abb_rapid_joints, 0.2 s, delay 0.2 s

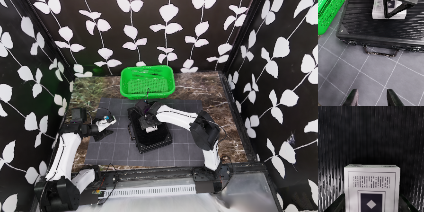R joints 52 111 85 -49 9 35, 286 15 87, 28 12 -95, 27 -96 -4, 64. L joints 1 58 46 -54 33 65, 229 227 155, 36 -54 -76, -90 -43 -13, 40. Camera -167 -14 979, 54 -3 -84, -6 -100 0
T_ROB_R: MoveAbsJ [52.0,110.6,85.5,-48.6,8.8,34.7], vmax, fine, tool0;
T_ROB_R: g_MoveTo 64.3;
T_ROB_L: MoveAbsJ [1.0,58.2,45.7,-53.5,33.4,64.6], vmax, fine, tool0;
T_ROB_L: g_MoveTo 39.5;

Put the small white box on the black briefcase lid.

T_ROB_R: MoveAbsJ [52.1,110.9,84.8,-46.9,9.8,35.5], vmax, fine, tool0;
T_ROB_R: g_MoveTo 23.7;
T_ROB_L: g_MoveTo 40.3;
